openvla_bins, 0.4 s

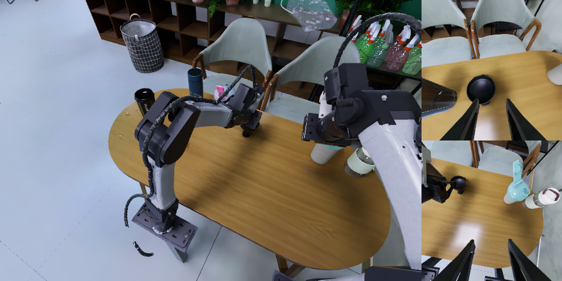R 288 -15 556, 17 14 97, 97 17 -19, 55. L 172 -98 818, 52 -8 85, 77 47 -43, 45. Camera 714, 0 -63 -78

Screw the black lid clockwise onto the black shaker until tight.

128 128 128 128 128 128 153 137 130 134 114 120 134 123
